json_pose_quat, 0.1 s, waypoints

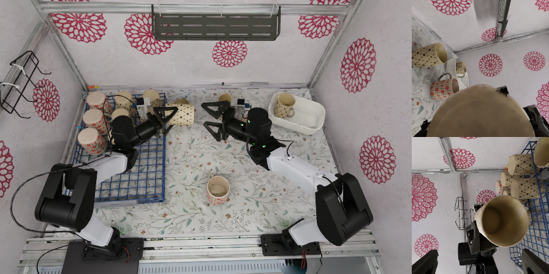R 369 -22 279, 55 83 -9, -7 -7 -100, 91. L 403 93 240, 57 -82 0, -18 -13 97, 76. Camera -104 0 913, 52 -2 -85, -3 -100 1
{"right": {"position": [0.369, -0.022, 0.279], "rotation": [0.646, -0.705, 0.222, -0.190], "gripper": 0.091}, "left": {"position": [0.403, 0.093, 0.240], "rotation": [0.644, 0.696, 0.135, 0.288], "gripper": 0.076}}

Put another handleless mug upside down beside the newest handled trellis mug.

{"right": {"position": [0.333, -0.041, 0.254], "rotation": [0.607, -0.748, 0.194, -0.184]}, "left": {"position": [0.392, 0.104, 0.254], "rotation": [0.619, 0.721, 0.077, 0.302], "gripper": 0.035}}
